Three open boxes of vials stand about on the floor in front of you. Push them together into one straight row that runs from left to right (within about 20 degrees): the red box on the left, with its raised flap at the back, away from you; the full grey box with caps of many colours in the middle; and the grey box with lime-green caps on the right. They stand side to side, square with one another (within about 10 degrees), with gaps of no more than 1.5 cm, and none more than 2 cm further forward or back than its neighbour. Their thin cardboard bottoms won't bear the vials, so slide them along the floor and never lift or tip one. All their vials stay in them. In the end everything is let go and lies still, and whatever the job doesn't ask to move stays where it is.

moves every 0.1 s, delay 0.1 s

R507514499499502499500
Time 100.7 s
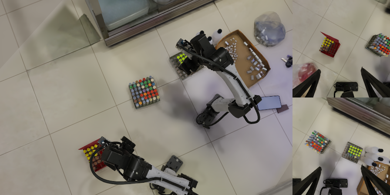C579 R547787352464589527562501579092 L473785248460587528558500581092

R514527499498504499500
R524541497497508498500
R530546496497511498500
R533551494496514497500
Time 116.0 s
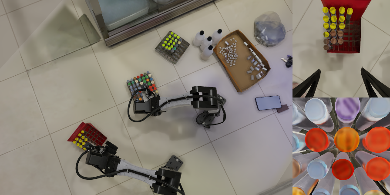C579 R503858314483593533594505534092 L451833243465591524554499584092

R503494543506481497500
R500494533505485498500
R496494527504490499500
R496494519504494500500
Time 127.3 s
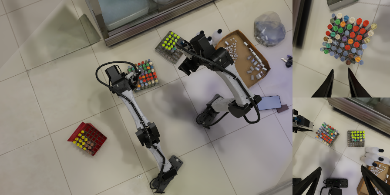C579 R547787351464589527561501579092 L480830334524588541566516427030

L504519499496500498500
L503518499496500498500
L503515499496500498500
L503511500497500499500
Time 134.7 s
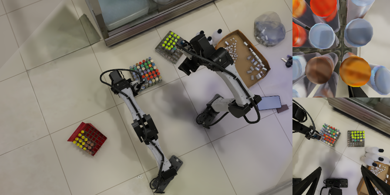C579 R547787351464589527561501579092 L486857329538589525546506411024

L529485508499497495500
L529485508500497495500
L530484509500497495500
L529482510501498495500
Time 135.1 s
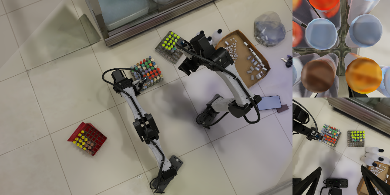C579 R547787351464589527561501579092 L489858329539589523551500414024

L529480511503498496500
L529480511503498497500
L530481511503497497500
L530481511504498497500
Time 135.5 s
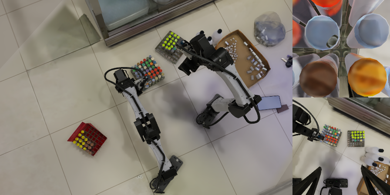C579 R547787351464589527561501579092 L492858329539589523555497417024

L529481510504498497500
L529481510504498497500
L529481510504498497500
L529481510504498498500
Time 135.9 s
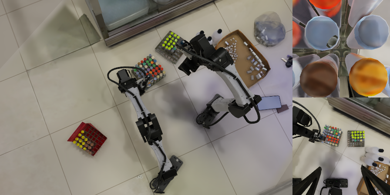C579 R547787351464589527561501579092 L495858330537589525560497420024

L526481509504500498500
L523481508503501498500
L519481508504502498500
L518481508504503498500
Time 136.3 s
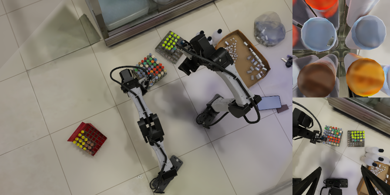C579 R547787351464589527561501579092 L498858331537589526563497422024

L518481507504503498500
L518481507504503498500
L516481507504503498500
L513481506504502498500
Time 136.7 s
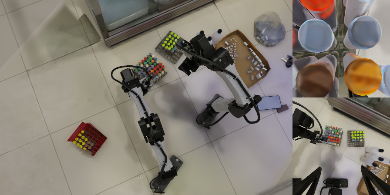C579 R547787351464589527561501579092 L499858331537589526563497422024

L512481506504503498500
L511482506505503499500
L508483507505502499500
L505485505504502499500
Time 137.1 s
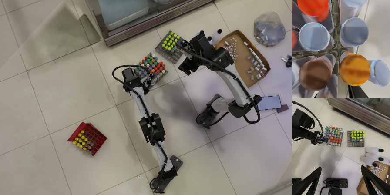C579 R547787351464589527561501579092 L501857332538589526562496421024

L502487504504501499500
L499489504504500500500
L498492504
L498495503
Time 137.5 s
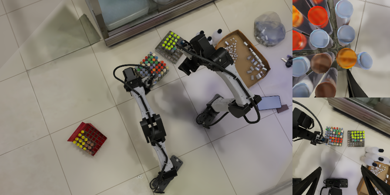C579 R547787351464589527561501579092 L503854332539588527561497421024

L498500501
L497504500
L497504500
L497504500
L492504498
L488504496499498501500
L484505499499495501510
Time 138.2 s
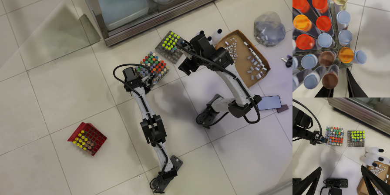C579 R547787351464589527561501579092 L503852333539587529561499421024

L479506502499492501510
L481506502498493501506
L481508503497492501512
L480509505497491502512
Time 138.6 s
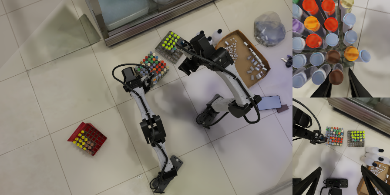C579 R547787351464589527561501579092 L502851334540586532563500422036

L479514504496490502506
L480519499494491502500
L481521499493491502506
L482522501493492502506
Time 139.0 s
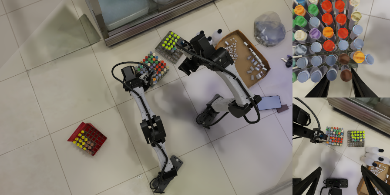C579 R547787351464589527561501579092 L502849337539585536566502425045

L481522504493491502500
L480523505494492503500
L481524502493493503500
L481525499493494503500
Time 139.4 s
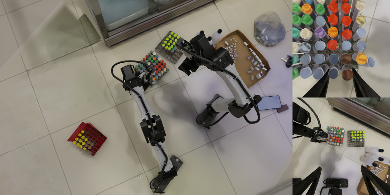C579 R547787351464589527561501579092 L501848339538584537569500428049

L482525498494495504500
L482525497494495504500
L482525496493495504500
L482525496494495504500
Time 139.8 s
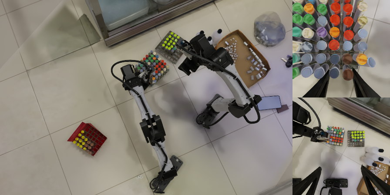C579 R547787351464589527561501579092 L501848339538585537570500429049

L484524497494496503500
L487523495494497503500
L490520493494497502500
L491515493495498502500
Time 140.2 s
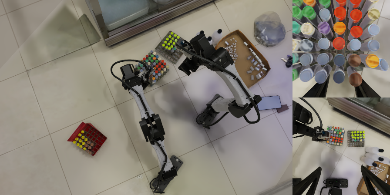C579 R547787351464589527561501579092 L499851340537585538571501429049

L492515493495498502500
L493514493495498502500
L493513494496499502500
L497511495496500501500
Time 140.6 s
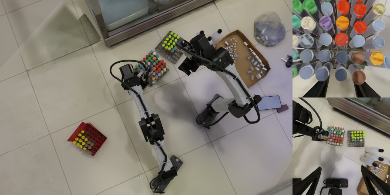C579 R547787351464589527561501579092 L498851340536586537572500430049

L499511496497500501500
L499510496497500501500
L499510495497500501500
L496504499497503501500
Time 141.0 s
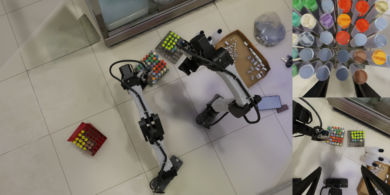C579 R547787351464589527561501579092 L498852340536586537572500431049

L492499502497506501500
L488494500499506502500
L488486497503505502500
L489480496505504501500
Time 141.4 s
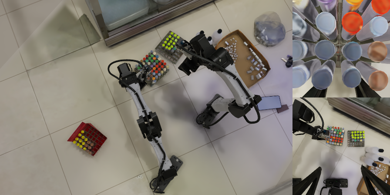C579 R547787351464589527561501579092 L495855339535589529571495430049

L491479495506503500500
L494483497506503500500
L498488497505503500500
L503489502506503500500
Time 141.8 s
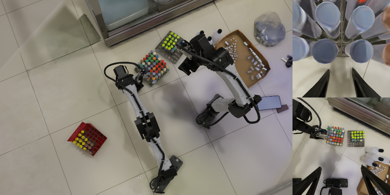C579 R547787351464589527561501579092 L491856336535589528571495430049

L506489504506503500500
L507487503505503499500
L510488503504503499500
L512489504504503499500
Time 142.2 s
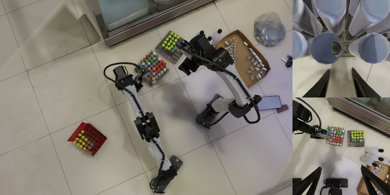C579 R547787351464589527561501579092 L490858337534589530571497429049

L512490504504503498500
L513490504503502498500
L515489505502502498500
L517489506502502498500
